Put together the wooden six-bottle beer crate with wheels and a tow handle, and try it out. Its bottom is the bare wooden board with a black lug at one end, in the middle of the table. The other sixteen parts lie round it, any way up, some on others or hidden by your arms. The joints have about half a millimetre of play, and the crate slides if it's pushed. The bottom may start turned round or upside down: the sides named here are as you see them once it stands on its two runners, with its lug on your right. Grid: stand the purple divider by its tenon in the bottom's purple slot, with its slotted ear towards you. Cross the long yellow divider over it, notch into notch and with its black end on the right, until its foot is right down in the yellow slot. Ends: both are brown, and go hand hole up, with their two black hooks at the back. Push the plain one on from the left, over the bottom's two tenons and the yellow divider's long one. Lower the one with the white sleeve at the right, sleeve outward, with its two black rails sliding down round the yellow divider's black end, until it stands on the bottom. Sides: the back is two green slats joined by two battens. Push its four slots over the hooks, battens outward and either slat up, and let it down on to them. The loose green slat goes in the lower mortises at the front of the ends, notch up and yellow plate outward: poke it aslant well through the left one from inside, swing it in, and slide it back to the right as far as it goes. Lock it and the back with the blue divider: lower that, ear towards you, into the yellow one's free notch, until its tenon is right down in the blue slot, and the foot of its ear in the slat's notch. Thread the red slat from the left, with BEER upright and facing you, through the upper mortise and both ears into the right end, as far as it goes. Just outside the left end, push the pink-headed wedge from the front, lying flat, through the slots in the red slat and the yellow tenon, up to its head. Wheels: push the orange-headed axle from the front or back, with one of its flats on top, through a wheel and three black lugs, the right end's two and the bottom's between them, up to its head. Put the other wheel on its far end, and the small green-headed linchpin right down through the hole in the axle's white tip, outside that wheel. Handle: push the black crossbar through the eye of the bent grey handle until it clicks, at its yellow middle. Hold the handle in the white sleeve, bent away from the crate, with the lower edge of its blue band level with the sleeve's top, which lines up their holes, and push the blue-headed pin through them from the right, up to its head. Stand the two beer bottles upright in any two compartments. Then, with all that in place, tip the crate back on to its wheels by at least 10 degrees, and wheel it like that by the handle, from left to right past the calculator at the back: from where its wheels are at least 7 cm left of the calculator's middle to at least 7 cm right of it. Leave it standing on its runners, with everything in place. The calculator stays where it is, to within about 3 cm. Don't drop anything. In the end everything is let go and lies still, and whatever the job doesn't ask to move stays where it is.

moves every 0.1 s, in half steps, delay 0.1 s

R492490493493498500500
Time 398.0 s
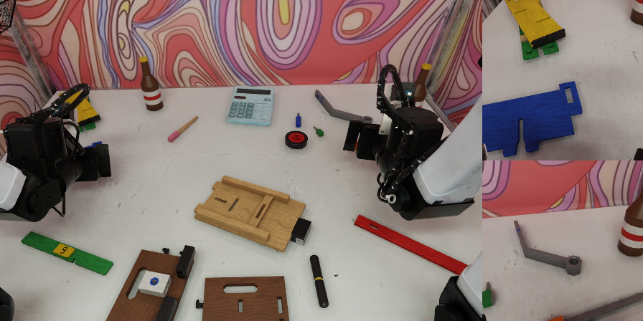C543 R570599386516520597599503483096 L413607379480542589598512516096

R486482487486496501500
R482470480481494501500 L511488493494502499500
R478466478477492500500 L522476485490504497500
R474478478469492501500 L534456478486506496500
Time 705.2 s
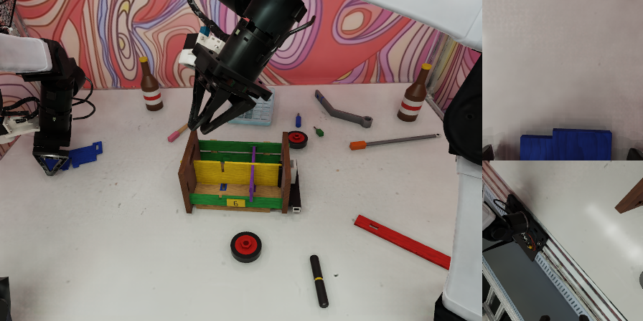C543 R484564338442577473564563543017 L388621386462591486464500593086

L500504504
L500504504
L500506504
L500506504
L500506504
L500504504
L500504504
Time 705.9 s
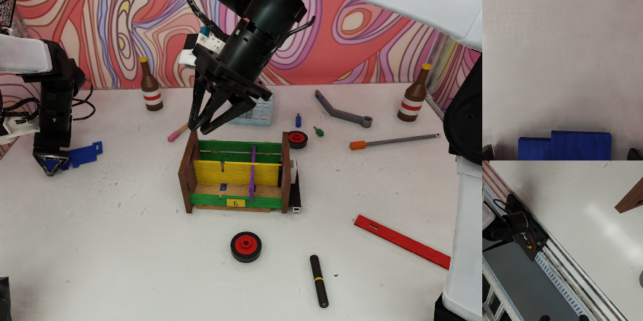C543 R484564338442577473564563543017 L388621386461591486465500593086

L500504504
L500504504
L500504504
L500504504
L501504503500500500460
L500504504500500500460
L501504503501500498460
L501502503501500498460
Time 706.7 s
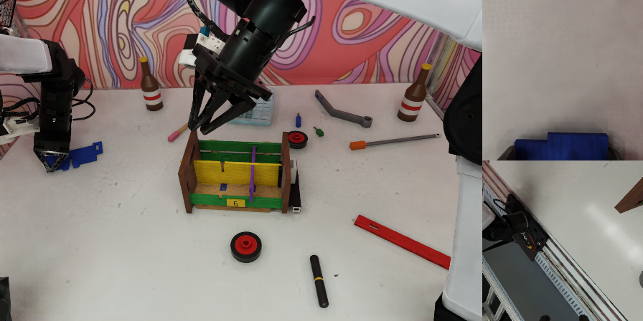C543 R484564338442577473564563543017 L387621386461591486465500594057

L502502504501500498460
L502502504501500498460
L501502503
L502502504
L502502504
L501502503
hold
hold
hold
L502502504
L502502504
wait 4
L502474501
L501444498500500500490
L524428486508512498490
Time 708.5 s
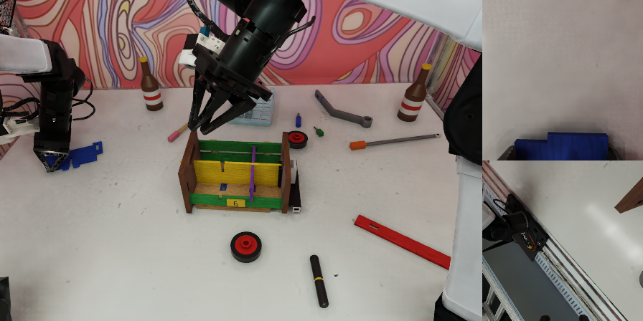C543 R484564338442577473564563543017 L387621386462591486465499594057

L549416468514522496490
L570414451522532494490
L580408461533538491490
L562422485534530494490
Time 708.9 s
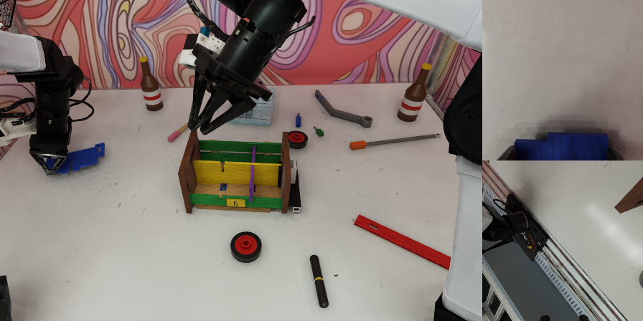C543 R484564338442577473564563543017 L393616379465593492474498596057

L557436489534530494490
L563446483532530493490
L552452479526526495490
L559440481532528493490
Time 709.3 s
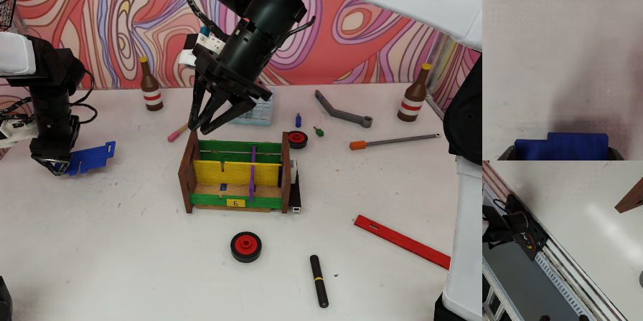C543 R484564338442577473564563543017 L403612374470595509488487598057

L564438482536530493490
L553446480529526494490
L560442480530528492490
L563444479533530491490
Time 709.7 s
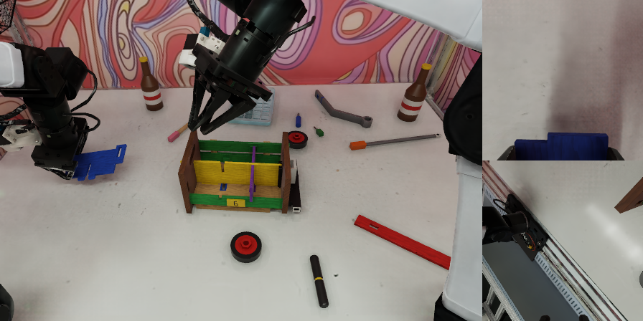C543 R484564338442577473564563543017 L412608369477594524501475597057

L553452477527524493490
L562448473530528492490
L564444477535530492490
L554452476529524494490
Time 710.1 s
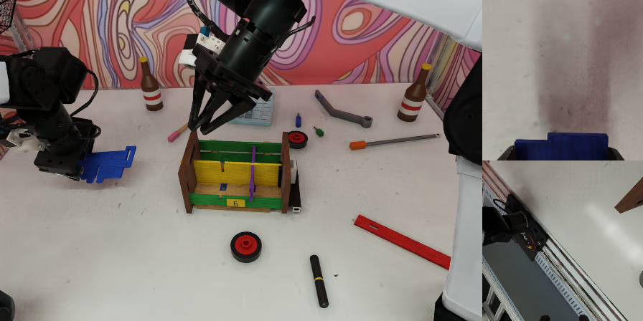C543 R484564338442577473564563543017 L420605364486592537513464593057

L559448474531526490490
L563446474534528490490
L552456475528524491490
L560450472531526490490
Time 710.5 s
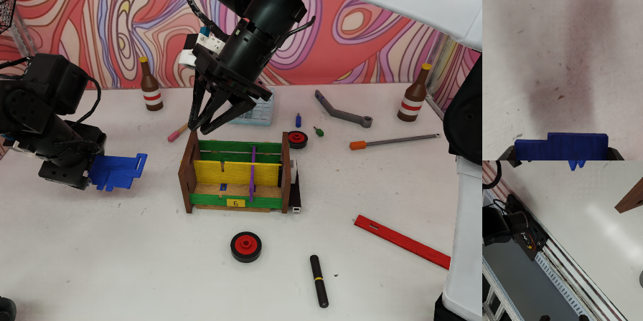C543 R484564338442577473564563543017 L429601359496587549524453585057

L563448474534528490490
L552454475528522491490
L557448473530524488490
L558448476532524489490
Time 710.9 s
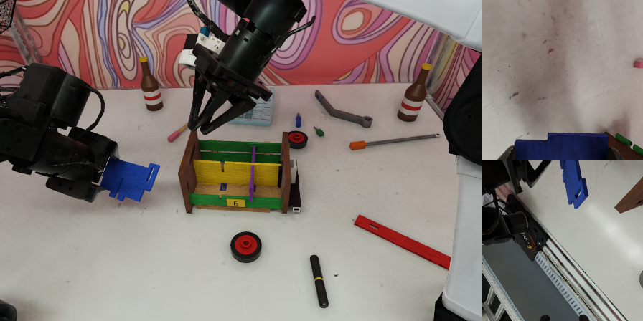C543 R484564338442577473564563543017 L439598353508581558533443575057

L551454476529522489490
L547454479528520488490
L537454484527514490490
L535456483524514491490
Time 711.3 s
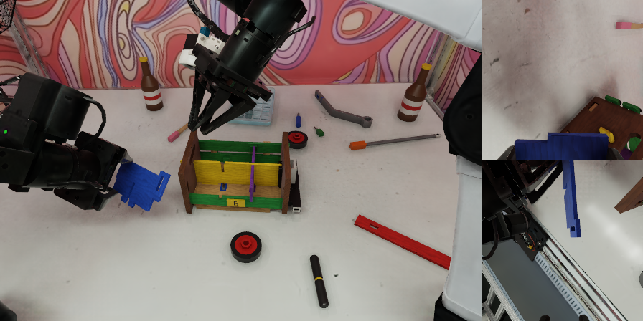C543 R484564338442577473564563543017 L446596349520575563539435565057

L531458486523512492490
L520460493523506492490
L510464499519502495490
L507464500517500494490
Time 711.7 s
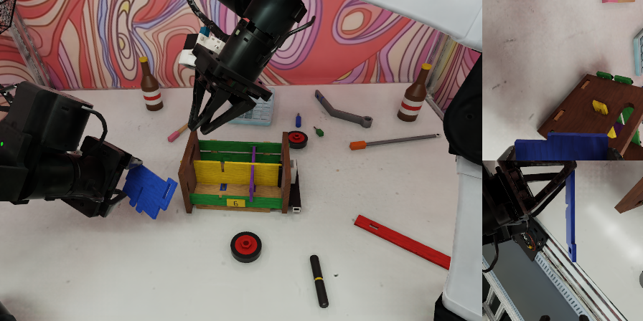C543 R484564338442577473564563543017 L452594346527571565543430558057

L509462501517502494490
L514462496517504494490
L513462494519504495490
L512464495519502495490
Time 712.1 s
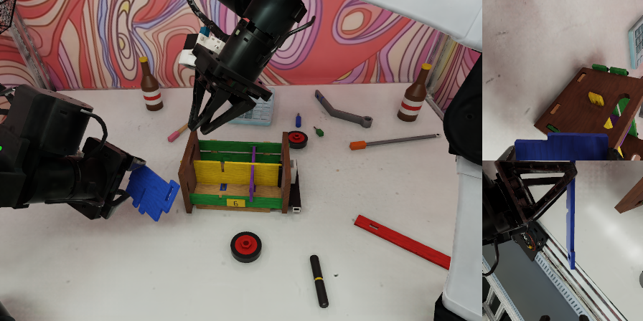C543 R484564338442577473564563543017 L454593345530569566544428555057

L504466500517500494490
L500466504515498495490
L497466505515496495490
L500466504513496494490
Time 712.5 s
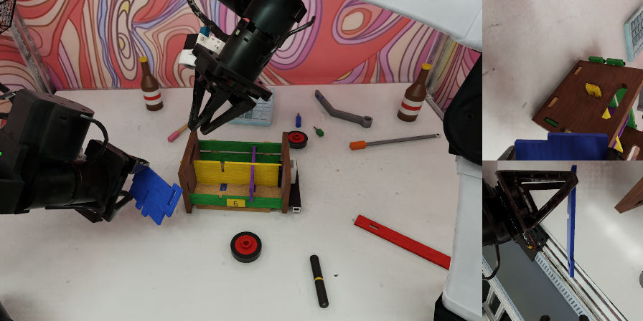C543 R484564338442577473564563543017 L455593344532567567544427552057

L497466505512496495490
L497468505512496495490
L498472503512498495490
L501480503508498498490
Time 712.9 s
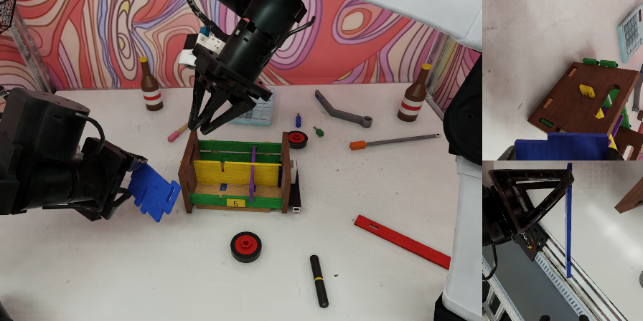C543 R484564338442577473564563543017 L455591344532565569543425550057

L501488503
L501496503
hold
hold
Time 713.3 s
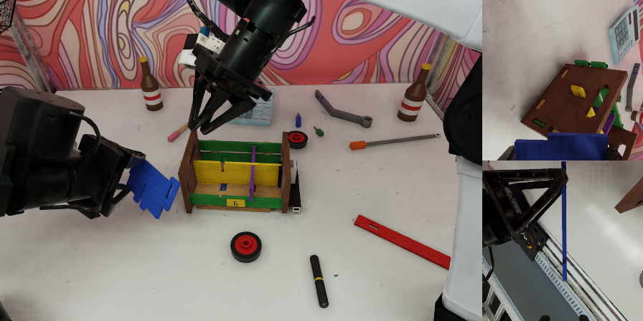C543 R484564338442577473564563543017 L454589344532563571543423548057

hold
R482522492500498500517
R466544483499498502517
R451562476499498502509 L502496501
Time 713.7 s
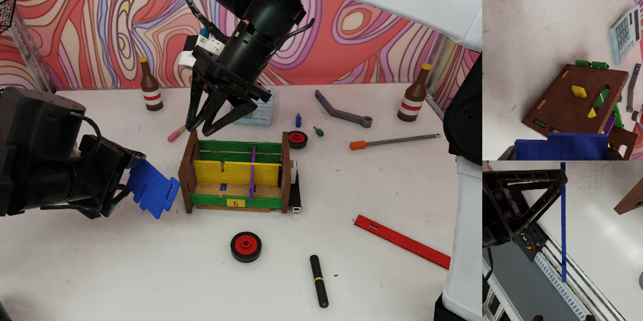C543 R484566338443577472565563543029 L454589344531563571543424548057

R443556474 L502496501
R442538480507500508500
R457518494508504509500
R464512498507504508500
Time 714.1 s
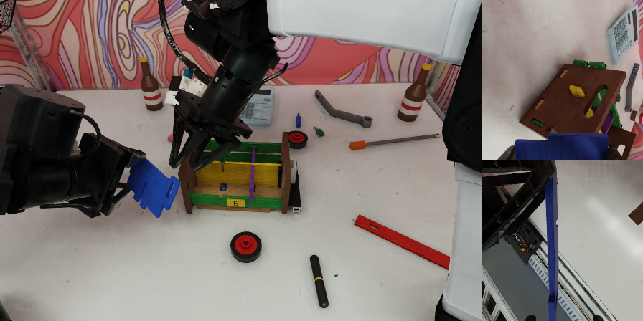C543 R477578333444577468564564543034 L455589344532562571542423548057

R469506498508504507500
R469508494506504506500
R473510491505502503500
R479506492
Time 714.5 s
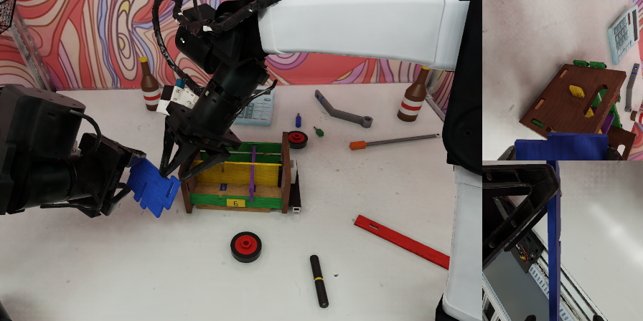C543 R473582332442576470563565543034 L455589344532562571542423548057

R481504496
R482508494
R482512494
R483514493
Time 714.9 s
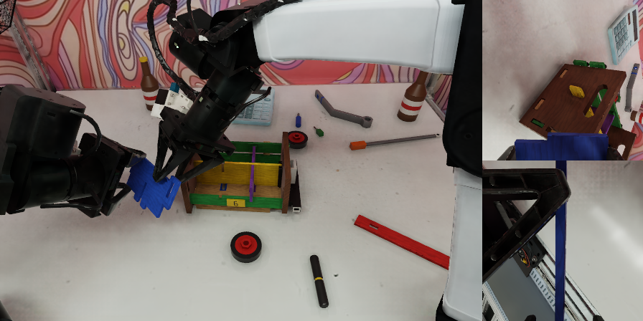C543 R471583332441575470562566544034 L455589344532562571542423548057

R486512496
R489510498
R493508500
R494506499
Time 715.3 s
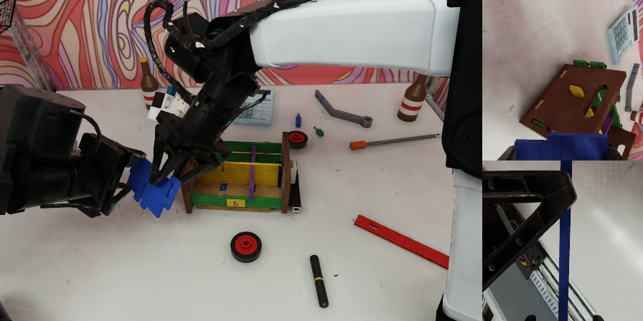C543 R470584331440575471561566544034 L455589344532562571542423548057

R495508497
R497506498
R498506499
hold
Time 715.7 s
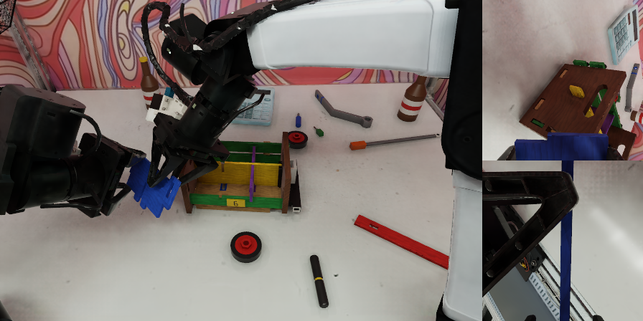C543 R469584331441576472562565544034 L455589344532562571542423548057

hold
hold
hold
R501498498500500500465
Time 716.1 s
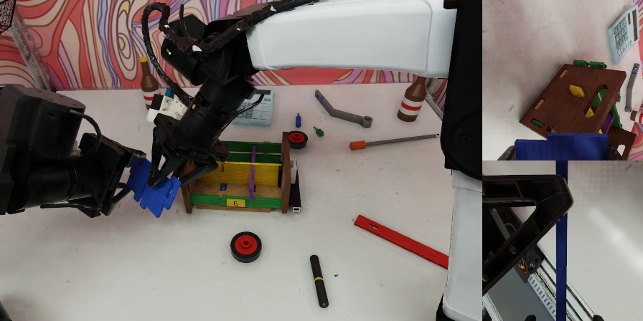C543 R469585331441576472563564544034 L455589344532562571542423548057

R501498498500500500465
R501498498500500500487
hold
hold
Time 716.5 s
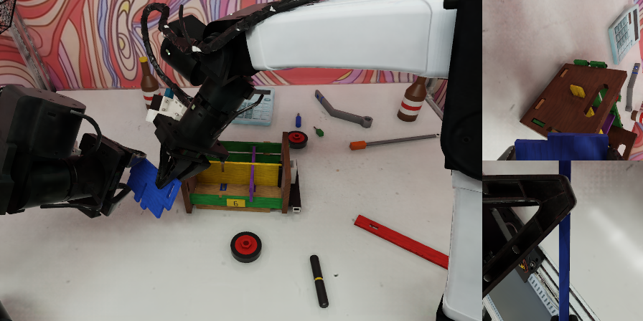C543 R469585331441576472563564544005 L455589344532563571543424548057

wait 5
L500500500501500498531
L500500500501500498531
L500500500500500500527
hold
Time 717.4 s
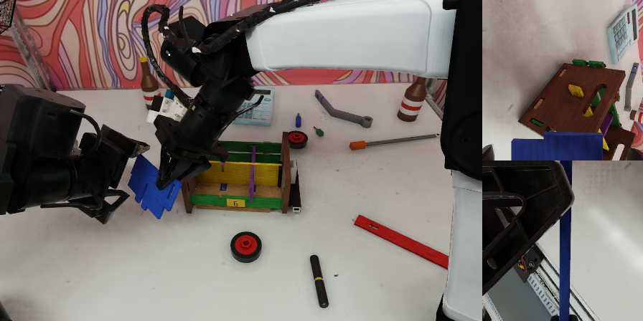C543 R469585331442576472563564543005 L455589345532562571542423548086

R499496502
R499496502
R499496502
R497496501
R498496499
R498496499
R499496502
R499496502 L492488482
R500496500 L487474467
R498496499 L480460458503504502500
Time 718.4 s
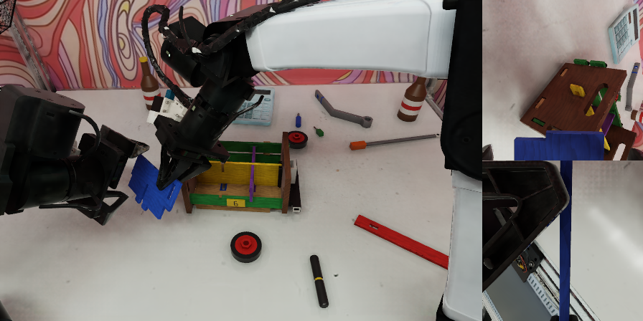C543 R469585331442576472563564543005 L455588343532563571543423548087

R498496499 L476458458509506505500
R497496501 L478486478516510512500
L487508495524518519500
L494524510532524525500
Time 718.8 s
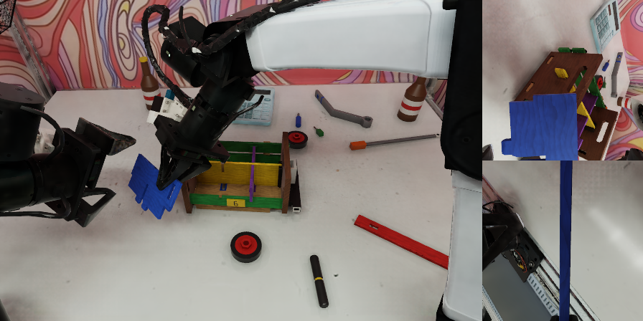C543 R469585331442576472563564543005 L453580338538556574543419540087

L503528515536530526500
R505480507502506497496 L510516522541534521500
R510464515506512490496 L516506523546538517500
R519448527511522481496 L522500522547540516500
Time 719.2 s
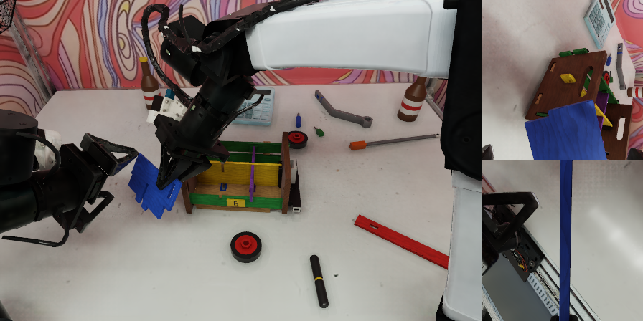C543 R469584331442577473564564543005 L452586339541550576556420523087

R531442534513532473496 L526496520548542517500
R542452536514538464496 L528492519549542515500
R549466535512542459496 L528490519551542516500
R551482536512544456496 L528494516551544516500
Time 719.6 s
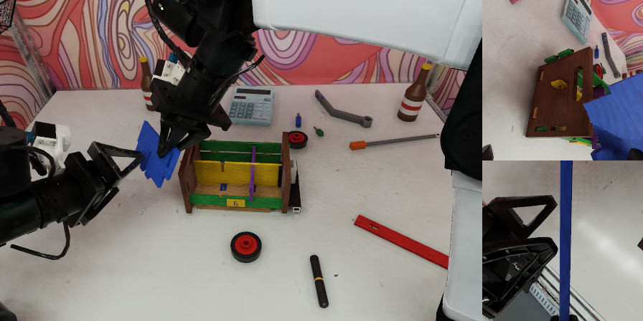C543 R471572337445583487574555539005 L453588343549539578563422498087

R551502536511546453496 L529494514551544516500
R551526539509546452496 L529492514551544516500
R552538542510546450496 L531488511554546515500
R551546544512546451496 L529484510556546514500
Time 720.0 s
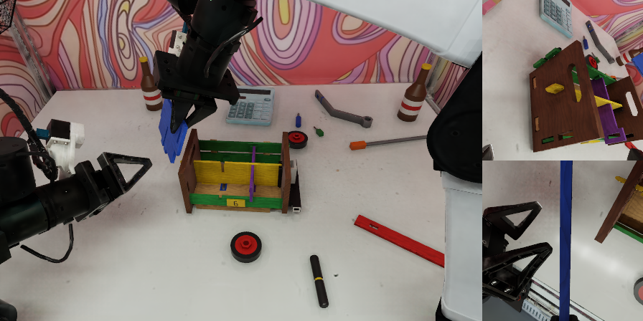C543 R477567342458591503588539527005 L454591346560531574567430475087

R550546545513548454496 L527482509559546514500
R550556545515548455496 L526476506562546513500
R549562547516548456496 L526472506563546511500
R546570548518544457496 L524470502566546510500
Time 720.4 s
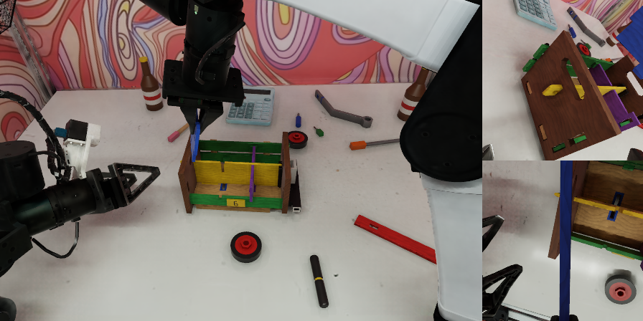C543 R482572348478596514597521510005 L457596349570525566565440453087

R542574543516540461496 L522468501566544510500
R535564532512530468496 L519466495556536507500
R525564521510520476496 L518462497555532509500
R514560515507512483496 L516462500552530507500
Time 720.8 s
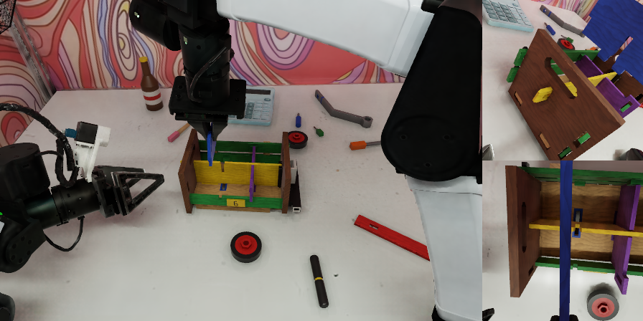C543 R487580352495597522600507495005 L459597350580517557558453433087

R510558511507508488496 L512476503544528507500
R506540510507506492496 L508484498535522507500
R505522512508506493496 L510488499539524509500
R504508509507506495496 L510492499541528510500
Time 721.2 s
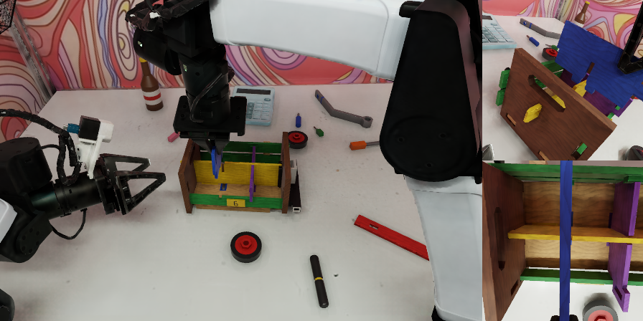C543 R488587353499598522600503493005 L460595352586511550551467420087

R508506507507506495496 L508498502534524508500
R509508505507504492496 L508498498535526511500
R511508504507504492496 L509500496538528510500
R510506503504504493496 L506504497533526510500
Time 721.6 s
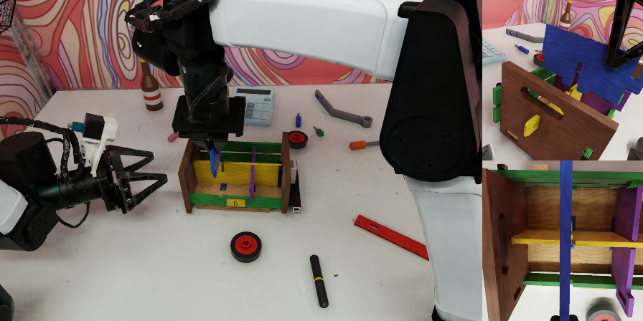C543 R488588354499597523600503492005 L462594354590508542543481412087

R508504502 L505512496527524509500
R505500503 L507510492525522508500
L505510491518518506500
L502512489509512505500
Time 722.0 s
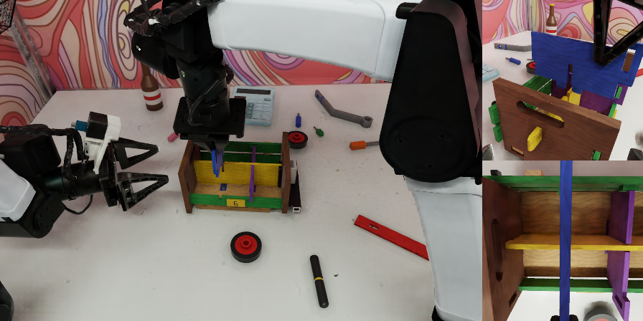C543 R488588354501597525600501490005 L463594355594506534534495406087

L500512488503508502500
L499510490
L498508492
L498508492
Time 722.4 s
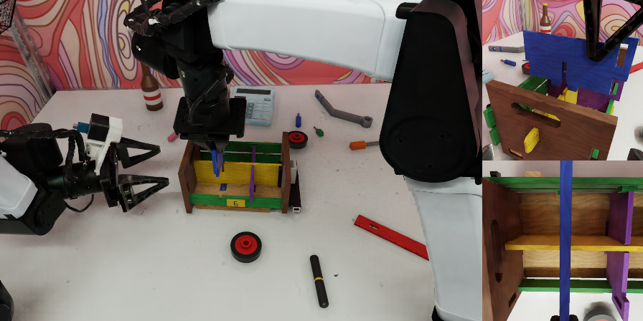C543 R488588354502597526600501490005 L463595354595507531531498405087

L499506495
L499504495
L500502496
hold
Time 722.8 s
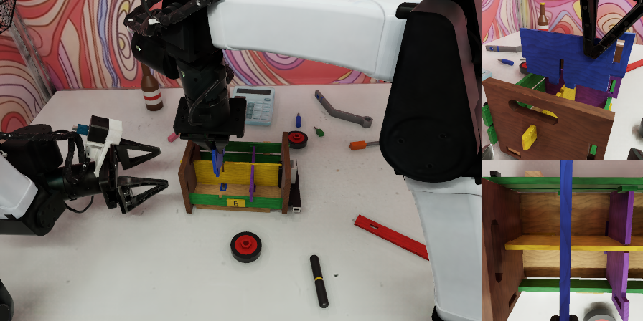C543 R488588354502597526600501490005 L463595354595507530530499405087

hold
L499504497
L499504497
hold
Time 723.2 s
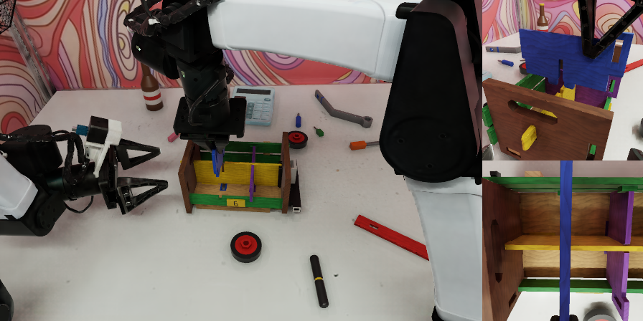C543 R489588354502597526600501490005 L463596354595506529530499404087

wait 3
R498512499
R498522499
R498530499
R501528498
